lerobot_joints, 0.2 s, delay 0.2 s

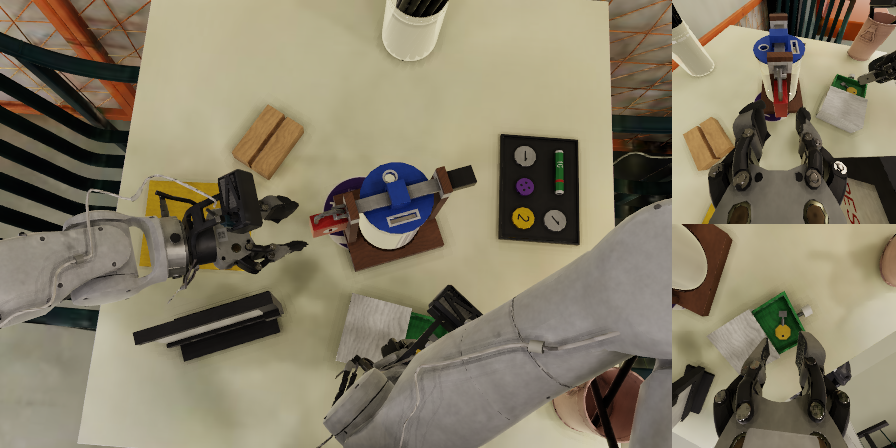R joints 19 -84 -49 -130 148 8 -74, 231 -139 84, 33 -29 -90, -64 -77 1, 38. L joints 15 -39 21 -98 33 -12 18, 389 49 136, 29 -89 -35, -95 -32 1, 38. Camera 215 -20 915, 23 2 -97, 7 -100 0
{"right_j1.pos": 19.3, "right_j2.pos": -83.9, "right_j3.pos": -49.0, "right_j4.pos": -129.7, "right_j5.pos": 147.8, "right_j6.pos": 7.9, "right_j7.pos": -73.7, "right_grip.pos": 31, "left_j1.pos": 15.5, "left_j2.pos": -38.5, "left_j3.pos": 21.3, "left_j4.pos": -98.1, "left_j5.pos": 33.1, "left_j6.pos": -11.6, "left_j7.pos": 18.0, "left_grip.pos": 32}

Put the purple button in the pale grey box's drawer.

{"right_j1.pos": 30.6, "right_j2.pos": -79.0, "right_j3.pos": -56.5, "right_j4.pos": -131.8, "right_j5.pos": 134.4, "right_j6.pos": 20.2, "right_j7.pos": -57.6, "right_grip.pos": 35, "left_j1.pos": 15.5, "left_j2.pos": -38.5, "left_j3.pos": 21.3, "left_j4.pos": -98.1, "left_j5.pos": 33.1, "left_j6.pos": -11.6, "left_j7.pos": 18.0, "left_grip.pos": 32}
